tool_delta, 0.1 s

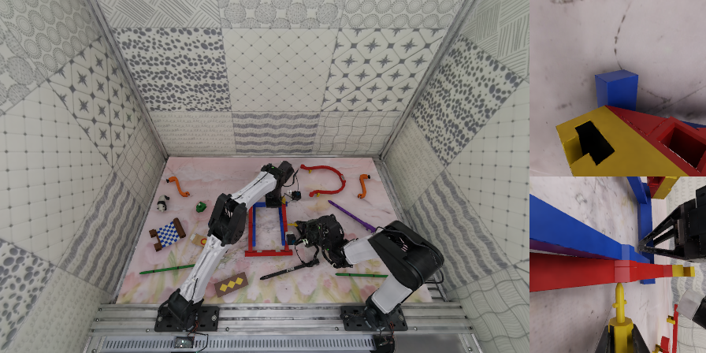R 144 847 441, -52 52 68, -2 -80 60, 18. L 39 858 554, -1 99 15, 2 15 -99, 26. Camera 881, 0 77 64, 100 0 0

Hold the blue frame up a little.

R500500500500500500482 L500500500500500500474
